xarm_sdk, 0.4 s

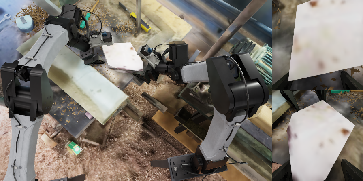R 421 -143 13, 46 71 -53, 84 -54 0, 87. L 498 8 16, 0 -62 -78, -100 6 -4, 84. Camera 57 1 729, 33 -14 -93, -17 -98 9
right.set_servo_cartesian([420.7, -142.6, 12.9, -179.6, -58.0, 56.9])
right.set_gripper_position(806)
left.set_servo_cartesian([497.9, 7.6, 15.5, -177.0, -38.2, -95.3])
left.set_gripper_position(772)

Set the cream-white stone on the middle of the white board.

right.set_servo_cartesian([420.0, -134.6, 18.6, -179.8, -59.2, 58.6])
right.set_gripper_position(666)
left.set_servo_cartesian([492.8, -6.8, 20.3, -177.6, -39.7, -96.3])
left.set_gripper_position(655)
